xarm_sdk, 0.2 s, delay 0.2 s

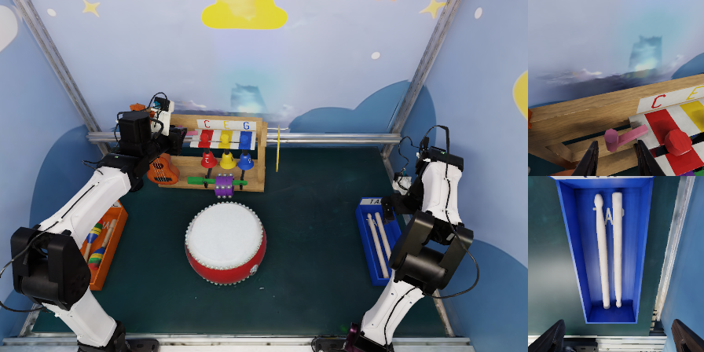R 317 -466 155, -1 0 -100, 0 -100 0, 95. L 524 182 309, 89 -29 -34, -31 -95 0, 35. Camera -130 -60 893, 64 -1 -77, 0 -100 1
right.set_servo_cartesian([316.7, -466.2, 155.3, -180.0, 0.4, 0.0])
right.set_gripper_position(848)
left.set_servo_cartesian([523.9, 181.8, 309.0, -179.2, -69.8, -18.9])
left.set_gripper_position(315)

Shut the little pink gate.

right.set_servo_cartesian([316.7, -466.2, 155.4, -180.0, 0.4, 0.0])
right.set_gripper_position(849)
left.set_servo_cartesian([524.8, 183.6, 308.9, -180.1, -70.0, -17.8])
left.set_gripper_position(305)
